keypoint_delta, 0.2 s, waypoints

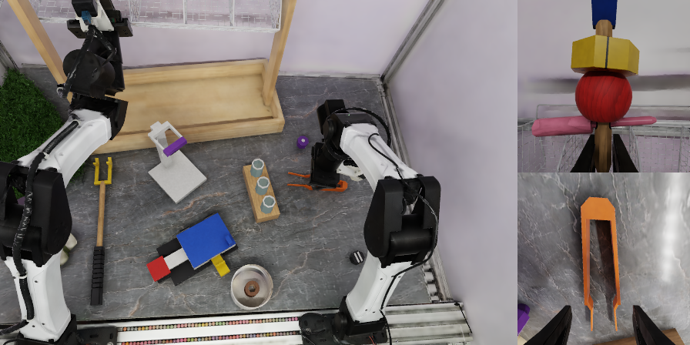R 252 816 387, -1 100 0, -12 0 -99, 58. L -253 458 590, -15 -50 85, 98 0 18, 12. Camera 865, 10 90 43, 99 -11 0

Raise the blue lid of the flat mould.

R500500499501499507500501498 L500506495484500496508500500
